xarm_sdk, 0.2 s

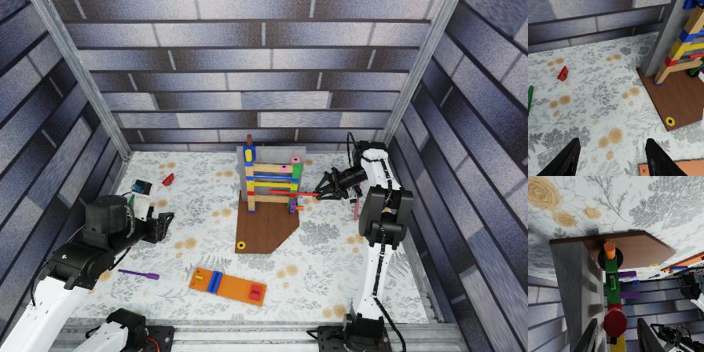R 419 -245 133, -3 74 -67, -100 3 8, 37. L 258 226 262, 79 -25 -57, -30 -95 0, 60. Camera -122 -53 875, 64 0 -77, 0 -100 0
right.set_servo_cartesian([419.0, -245.3, 132.9, 173.3, 47.3, -96.9])
right.set_gripper_position(336)
left.set_servo_cartesian([258.2, 226.1, 262.0, -179.6, -55.4, -17.9])
left.set_gripper_position(546)

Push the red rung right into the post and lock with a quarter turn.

right.set_servo_cartesian([420.8, -247.3, 126.6, 173.7, 47.3, -96.7])
right.set_gripper_position(342)
left.set_servo_cartesian([258.2, 226.1, 262.2, -179.4, -55.5, -18.1])
left.set_gripper_position(552)
